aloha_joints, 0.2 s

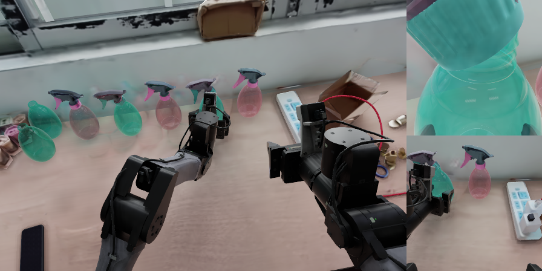R joints 0 47 42 -20 1 0, 311 -228 242, 90 0 -44, -1 -100 -1, 91. L joints -33 149 101 33 -16 -4, 595 -108 51, 92 -29 -25, -30 -95 -1, 75. Camera 5 -9 713, 61 -7 -79, -16 -99 -4
[-0.577, 2.597, 1.763, 0.572, -0.274, -0.075, 0.82, -0.006, 0.822, 0.729, -0.349, 0.009, -0.004, 0.99]

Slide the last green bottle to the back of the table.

[-0.552, 2.652, 1.878, 0.562, -0.261, -0.099, 0.75, -0.006, 0.822, 0.729, -0.349, 0.009, -0.004, 1.00]
